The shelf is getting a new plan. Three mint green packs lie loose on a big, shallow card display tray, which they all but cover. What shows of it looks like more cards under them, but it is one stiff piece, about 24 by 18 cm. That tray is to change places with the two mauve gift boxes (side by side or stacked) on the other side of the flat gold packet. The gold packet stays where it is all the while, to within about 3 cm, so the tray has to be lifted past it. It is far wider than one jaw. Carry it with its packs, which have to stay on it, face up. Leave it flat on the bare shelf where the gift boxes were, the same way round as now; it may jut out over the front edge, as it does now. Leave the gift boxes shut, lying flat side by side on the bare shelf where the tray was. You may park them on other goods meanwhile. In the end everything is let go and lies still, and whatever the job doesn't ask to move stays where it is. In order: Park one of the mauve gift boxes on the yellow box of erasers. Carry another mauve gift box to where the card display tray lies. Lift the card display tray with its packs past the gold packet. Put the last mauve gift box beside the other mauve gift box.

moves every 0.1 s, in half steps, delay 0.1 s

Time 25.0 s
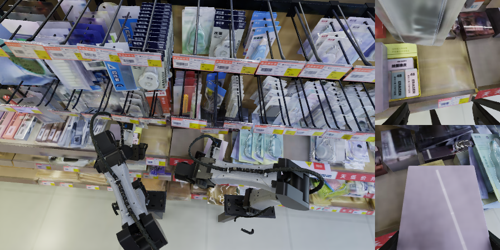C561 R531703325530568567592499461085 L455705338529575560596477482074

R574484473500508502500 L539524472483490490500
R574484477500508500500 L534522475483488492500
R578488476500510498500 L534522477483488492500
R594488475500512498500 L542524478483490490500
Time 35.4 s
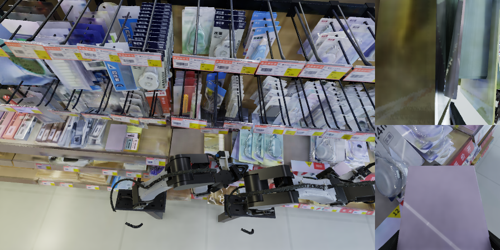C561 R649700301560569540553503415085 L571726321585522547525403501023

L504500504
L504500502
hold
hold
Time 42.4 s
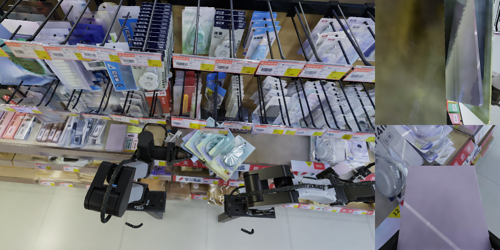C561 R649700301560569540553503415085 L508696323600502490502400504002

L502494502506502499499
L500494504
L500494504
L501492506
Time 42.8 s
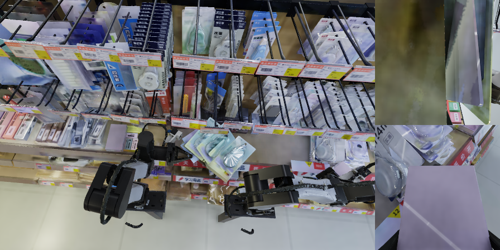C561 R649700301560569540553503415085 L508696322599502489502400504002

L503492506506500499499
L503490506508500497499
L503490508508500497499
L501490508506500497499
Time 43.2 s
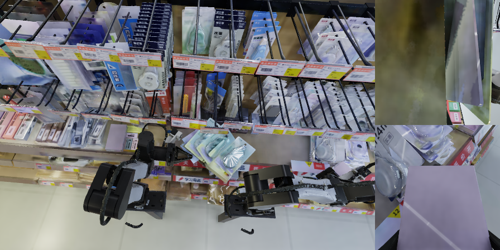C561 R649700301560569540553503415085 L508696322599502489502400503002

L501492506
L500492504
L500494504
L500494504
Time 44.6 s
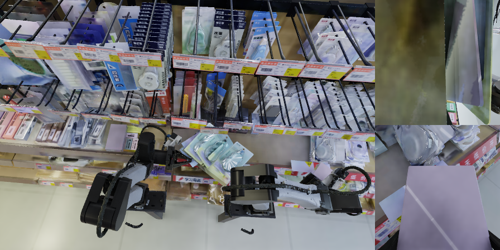C561 R632706301551569552572499431085 L507700319599506490507401512002

R417530577505452508500 L489502491499498506499
R422526584505452508500 L485502491496496504499
R428522584503454508500 L483504490492496505499
R448514560503468508500 L487500491494498503499
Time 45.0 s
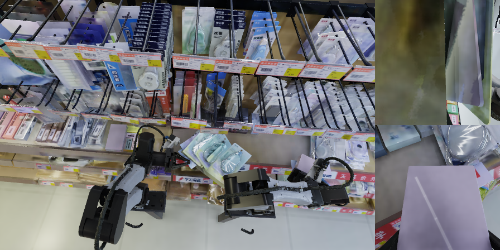C561 R621710312536569563587499451085 L505700317599509492510401512002

R453512557503472508500 L489496491496500502499
R456512563503472506500 L487494489496498500499
R458512560503474506500 L489492491
R456514559501478508500 L487488491496498498499
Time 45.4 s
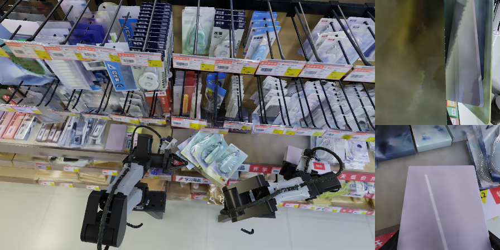C561 R614711322524568569595499469085 L503701317599511495512402513002

R456518559499480508500 L487486491496498496499
R454518561499480508500 L487482493
R449522557499484506500 L487484491495496494499
R451524555498488504500 L487484489493496495499
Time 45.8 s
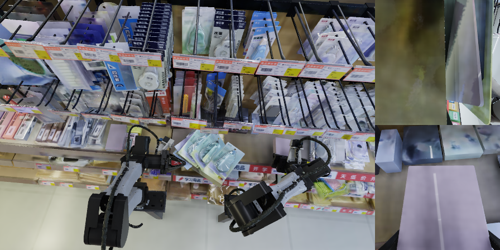C561 R607713331514568572598499481085 L501701317599513498513402513002

R453524553500490502500 L487482489493496495499
R460534546498494504500 L485478491493494493499
R468548543498496504500 L481476494493492493499
R481552530496500504500 L479478494493488491499
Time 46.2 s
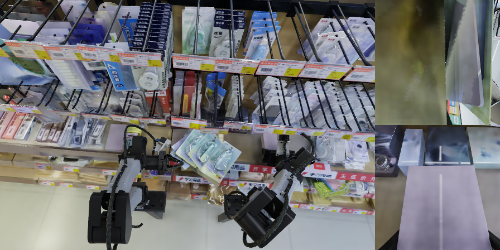C561 R597718340504568573600501494085 L498701317599515503514402513002

R494548521496504504500 L479478494493488489499
R510532517500508500500 L481478494495488488499
R512528517502506498500 L483476496493486487499
R509518511 L484476498495484486499
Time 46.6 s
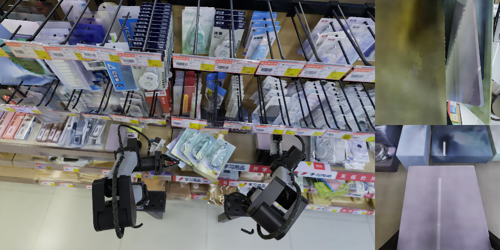C561 R596726342503570572600503493085 L494701318598515511514402512002

R507510507 L482476498492484485499
R502506502498504500514 L480478502488484485499
R500508500496504502509 L480476502488484485499
R496498496496502502506 L480474500491486489499
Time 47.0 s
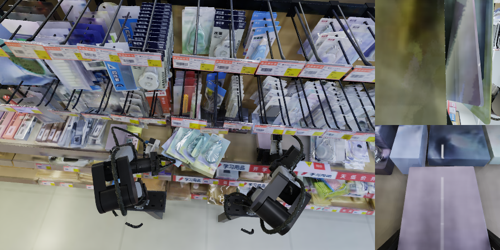C561 R597725343505567574600500493093 L490702320597513519511401511002

R493490489494502505500 L478476496487488489499
R491494489493502507500 L469484495485490489499
R491502489491502509500 L463490494485494487499
R491512491489502509500 L453500497488492485499
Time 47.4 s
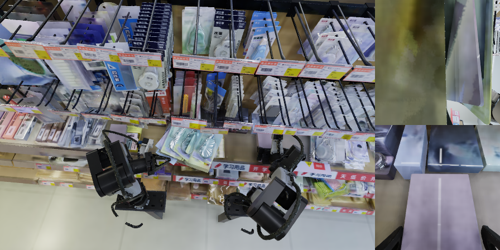C561 R597723343506566575600499493093 L484703322595512528510401508002

R493512491489502509500 L446506501490490483499
R495510492491502509500 L457502496490494483499
R495508494491502507500 L472514497490492479499
R495508494493502507500 L484524498488490477499
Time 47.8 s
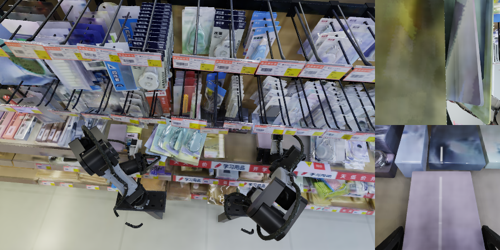C561 R597723343505567574600499493093 L474709326592511538510401505002

R495508494493502507500 L493522495483490474499
R497508494493502507500 L500520496484490483499
R497508494493502507500 L504516498483490490499
R496506496493502507500 L510504495479492486499
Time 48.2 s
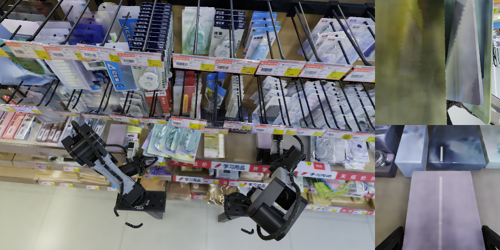C561 R597723343505567574600499493093 L471717328589510543511401501002

R494508497493502507500 L513502491474494484499
R496508496493502507500 L519496486470494483499
R497506494493502507500 L520494484472496483499
R497508494493502507500 L518498482475500490499
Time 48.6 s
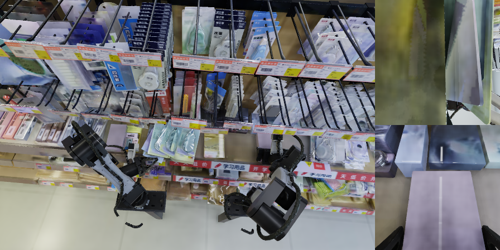C561 R597723343505567574600499493093 L471721328587514547514401503002

R495508494493502507500 L514502480477504494499
R496508496493502507500 L514506480480506498499
R496508496493502507500 L514508480482508502499
R497506494493502507500 L514510479482510502499
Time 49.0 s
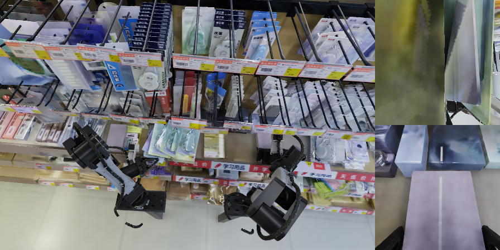C561 R597723343505567574600499493093 L471721328587516547516401505002

R497506494493502507500 L516510476482510502499
R495508494493502507500 L512514479482508500498
R494506497493500507500 L510514481486508501498
R496506496493502507500 L510514481486508499521
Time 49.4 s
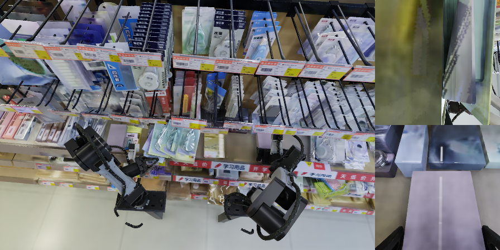C561 R597723343505567574600499493093 L471721328586518548519402504002

R496506496493502507500 L510514481486508499521
R497506494493502507500 L514506479483508496515
R497508494493502507500 L518496476477506488500
R495508494493502507500 L520492474474506484500
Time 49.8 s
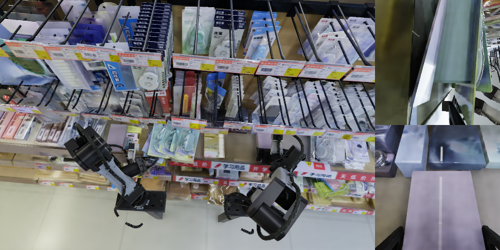C561 R597723343505567574600499493093 L470724329585522548526403499022

R496506496493500507500 L521490472472506485500
R496506496493502507500 L521490472472506485500
R496506496493502507500 L523490472472506483500
R496508496493502507500 L523490470472506483500
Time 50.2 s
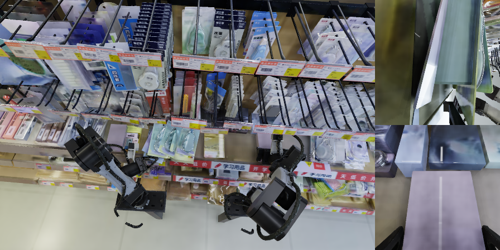C561 R597723343505567574600499493093 L470724330585522548526404498022

R497506494493502507500 L523490470472506483500
R497508494493502507500 L523490470472506483500
R495508494493502507500 L525490469472506483500
R496508496493502507500 L525490469472506483500
R496506496493502507500 L525490469472506483500
R495508494493502507500 L525490469472506483500
R497506494493502507500 L525490469472506483500
R497508494493502507500 L521488472474506482500
R495508494493502507500 L518488478478504484500
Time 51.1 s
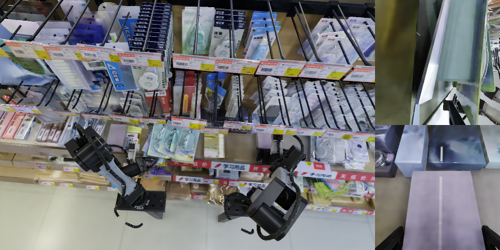C561 R597723343505567574600499493093 L471724328585523547525403501022

R496508496493502507500 L515488484483504488500
R496508496493502507500 L511490487485502487500
R495506494493502507500 L511490489487502489500
R497508494493502507500 L509490489489500489500
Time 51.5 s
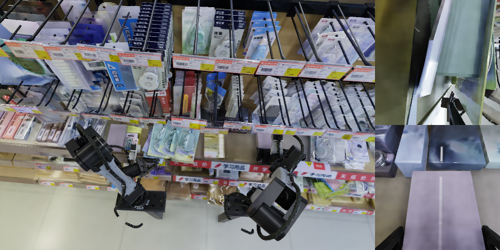C561 R597723343505567574600499493093 L472724327587523544523403505022

R497508494493502507500 L509490491489500489500
R495506494493502507500 L509490491489500489500
R496506496493502507500 L509490491489500489500
R496508496493502507500 L509490491489500491500
R495506494493502507500 L509490491491500491500
R497508494493502507500 L507492491491500491500
R497508494493502507500 L505492493493500493500
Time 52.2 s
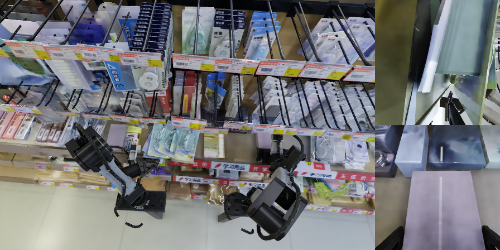C561 R597723343505567574600499493093 L472724327587523544522403507022

R496506496493502507500 L505492493493500493500
R496508496493502507500 L505494493493502495500
R496506496493502507500 L505494493495502494500
R497506494493502507500 L505494493495500494500
R497506494493502507500 L504494496495500494500
R497508494493502507500 L504494496495500494500
R496508496493502507500 L504494496495500494500
R494508497493500507500 L504494496495500494500
R496506496493502507500 L504494496495500494500
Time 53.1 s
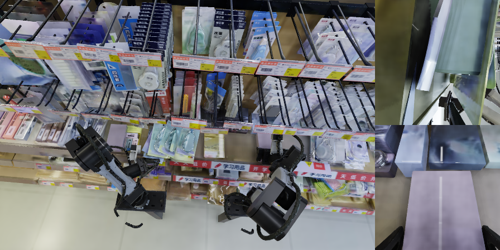C561 R597723343505567574600500493093 L472724327587523544521403507022

R496506496493502507500 L504494496495500494500
R495508494493502507500 L504496496
R497508494493502507500
R497506494493502507500
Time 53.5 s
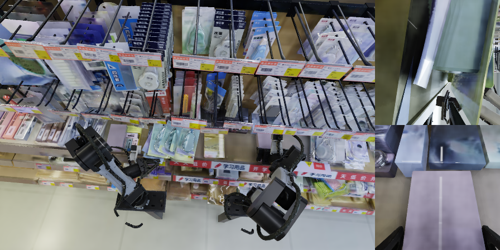C561 R597723343505567574600500493093 L473723326588521543519402509022

R496506496493502507500
R491494487491500509500 L487502495498518504500
R488482477489500509500 L473506491499532510500
R482466460489498511500 L464504481497546512500
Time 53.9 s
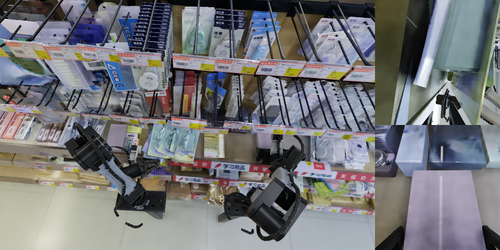C561 R596722342505567574600500493093 L471723326590523538521403509022

R477460446487496513500 L469500467493552511500
R486458441485496516500 L477492454489552507500
R496458444484494518500 L479488452486552505500
R494478458484494518500 L488488459490538501500
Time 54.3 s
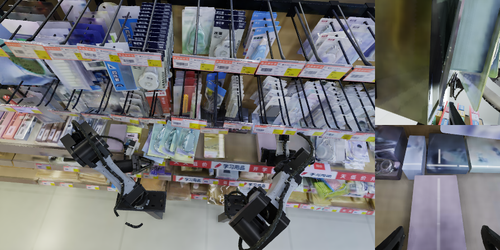C561 R600711336508566575600498491093 L465724324594530516530405504022

R506488463488498517500 L483484474497526506509
R520496464491502515500 L478478484505516514509
R546486459493510513500 L469476495514512521505
R530484475497504510500 L472480501514508519500
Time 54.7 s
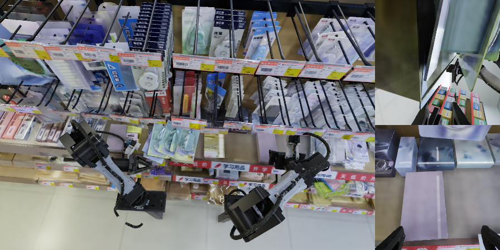C561 R607707331511568573599500485093 L462723321593536506536407499030

R529484473499506508500 L472482505514504519506
R533490467501510510500 L473484507514502521506
R550490455501518510500 L467482513519498526500
R531492471501512510500 L473484511516498520500
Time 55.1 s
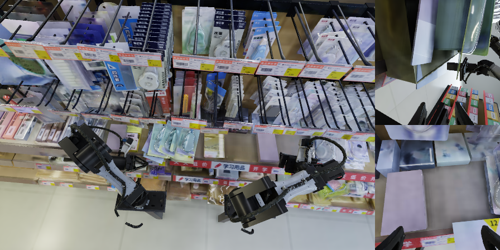C561 R617704325518567572597499476093 L458721323589545508545411491036

R529490471503510510500 L471484513516496520507
R535490464505512510500 L465486516519494524507
R538490462505514510500 L464484518521494526500
R518494478503506510500 L456482524525492534506
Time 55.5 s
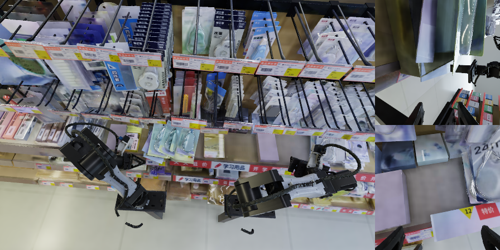C561 R625703319526565571594498467093 L454719324584553515554417486042

R496498496501498510500 L452482527528490535506
R486502503501496512500 L445482530530486541509
R486504503501498512500 L437482534533484545506
R486504503501498514500 L433482537533482547509
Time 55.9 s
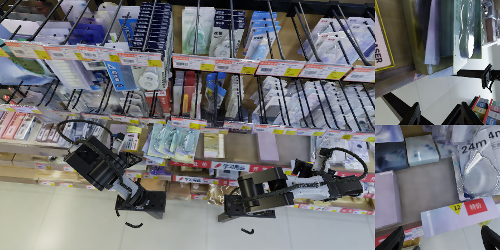C561 R626702318527564572594497466093 L449716326573563526568430479053

R486504503501498514500 L430482539531480547506
R486504503499498514500 L428480541531478547509
R486504503499498514500 L426478544531476547506
R486504501499498512500 L424474544533474547509
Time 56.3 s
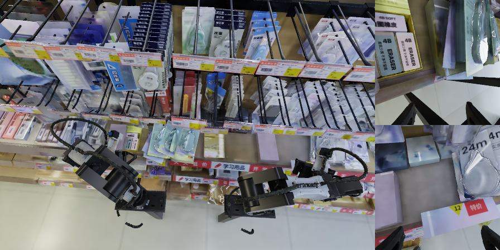C561 R626702318527564572594498467093 L441714330556572540583449477064

R486504501499500512500 L422472544533472547506
R486506501499500514500 L422472544533470545510
R486506501499500514500 L420472546535470545507
R486506501499500514500 L417470553535470545511
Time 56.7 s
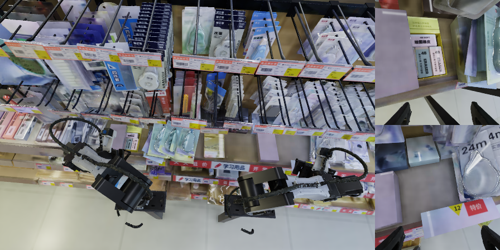C561 R626702318527564572594498467093 L433711334534576555594470483076

R486506501499500514500 L413466557537468545507
R486504501499500512500 L428468547530476535500
R486504501499500512500 L437478553527480531508
R486506501499500514500 L445486554523482528508
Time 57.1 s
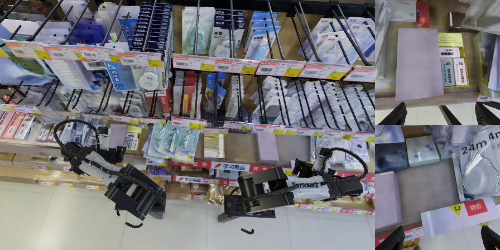C561 R626702318527564572594498467093 L426710338517574565598484492087

R486506501499500514500 L453490553521486526505
R486504501499500512500 L459488548519488524500
R486506501499500514500 L460486544518490520500
R486506501499500512500 L468488539516492517500
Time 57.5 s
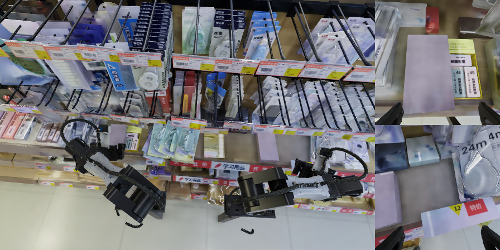C561 R626702318527564572594498467093 L425713342512573567599488495091

R486506501499500514500 L471490535514494515500
R486506501499500514500 L473492533512496515500
R486506501499500514500 L475492533511496513500
R486504501499500512500 L477492532511496513500
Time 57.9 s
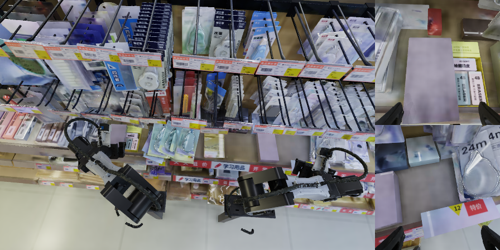C561 R626702318527564572594498467093 L424715345511573568599489496091

R486506501499500514500 L477488528513496513500
R488504501499500512500 L476484524513496513500
R488504501499500512500 L474480523513496513500
R490504501499500512500 L476478522513496513500
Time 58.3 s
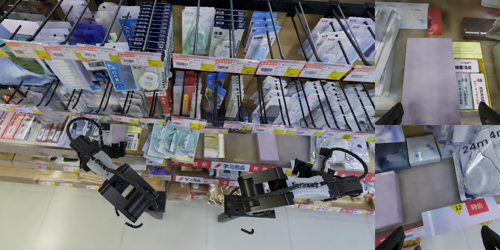C561 R626702318527564572594498467093 L424716346510573568599490496091

R490504501499500510500 L476480520511498511500
R490504501499500510500 L478480520511498511500
R490504501499500510500 L478480520511498511500
R490504501499500510500 L478476520513498513500
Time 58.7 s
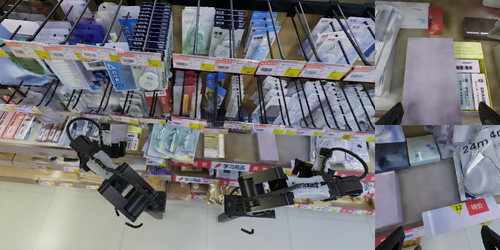C561 R626702318526564572594499467093 L424716346511573568599489496091

R490504501499500510500 L478476520513498513500
R490504501499500510500 L478476520513498513500
R492504501501500510500 L478476520513498513500
R492502501501500508500 L478476520513498513500
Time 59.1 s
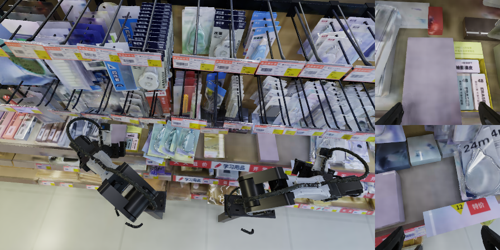C561 R626702318525565572594501467093 L424716346510573568599490496091

R494502503 L480478520511498513500
R496500502 L483480516511498509500
L487484511507498507500
L491488509507500505500
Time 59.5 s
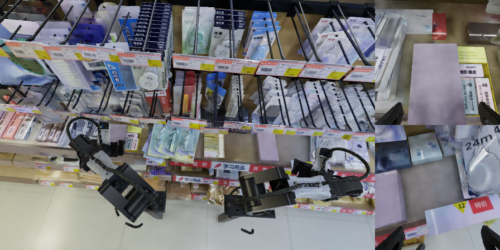C561 R625702318524565572594502467093 L422715347508571570600492497091

L493488507505500506500
L493488507505500506500
L493490507505500506500
L493490507505500506500
L493490507505500506500
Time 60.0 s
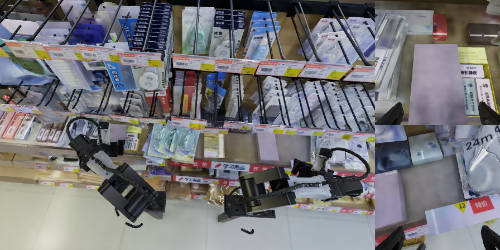C561 R625702318524565572594503466093 L422715347508571570600493497091

L493490507505500506500
L493490507505500506500
L495490507504500504500
L496492504
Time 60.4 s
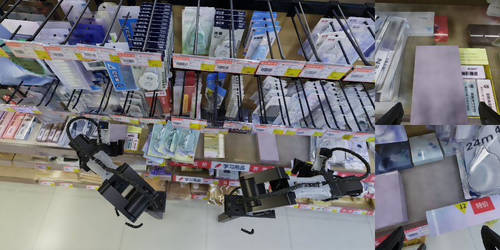C561 R625702319523565572594503467093 L422714348507570571600494497091

L498496502
L498496502
L498496502
L498496502
L498496502
L498496502
L498496502
L498496502
L498496502
hold
L497510512502498502500
L494522523504496504500
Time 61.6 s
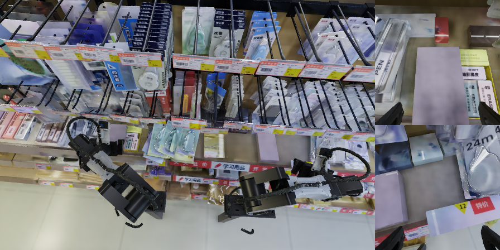C561 R625702319523565572594503467093 L421714348506569572600495497091

L497542526
L498556520
L495544513
L493534511
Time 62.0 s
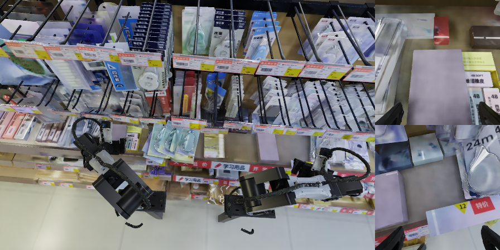C561 R625702319523565572594503467093 L422720352506569572600494497091

L495530509498498502500
L500534504
L502530500
L502522496
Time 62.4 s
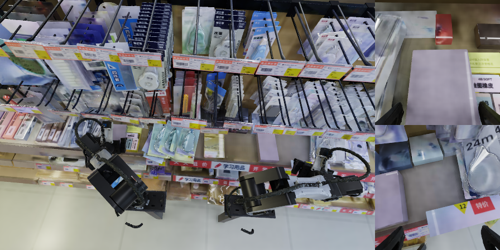C561 R625702319523565572594503467093 L421722354505568573600495497091

L502516496
L503516494496498498495
L503518492496498498495
L505518491496498498490
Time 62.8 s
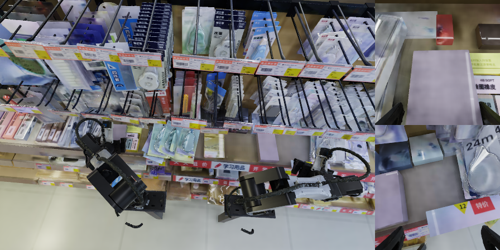C561 R625702319523565572594503467093 L421722354505568574600496497088

L505518491494498499490
L503518492494498499490
L503516494494498499490
L503516492494498499490
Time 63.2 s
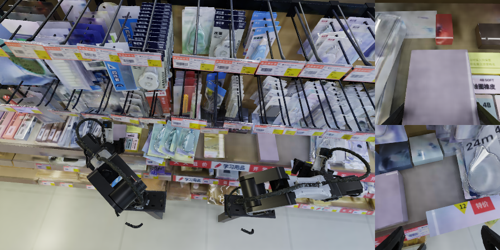C561 R625702319523565572594503467093 L421723354505568574600496497077

L503516492494498499495
L503516492494498499495
L503504490494498499495
L503490486494498499505
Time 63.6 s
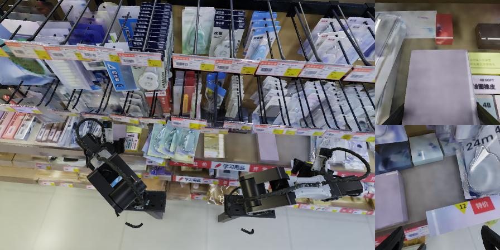C561 R625702319523565572594503467093 L421723354505568574600496497077

L503490486494498499500
L503492488
L500494496
L498494498
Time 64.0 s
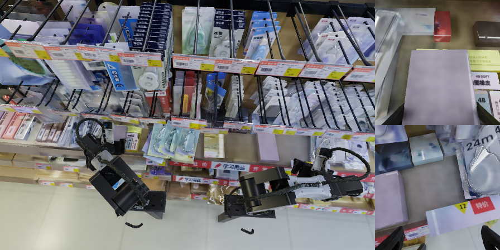C561 R625702319523565572594503467093 L422722353505569572600495498077

L498494500
L498494500
L498494500
L498494498
L498494498
L498494498
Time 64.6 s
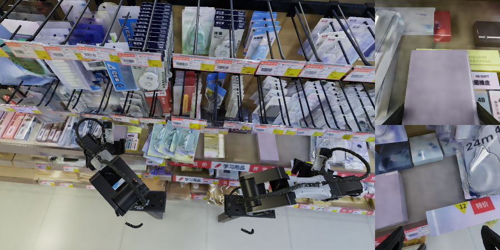C561 R625702319523565572594503467093 L422722352505569572600495498077

L498496500
L498496500
L498496500
L497488472
L496480442500502500500
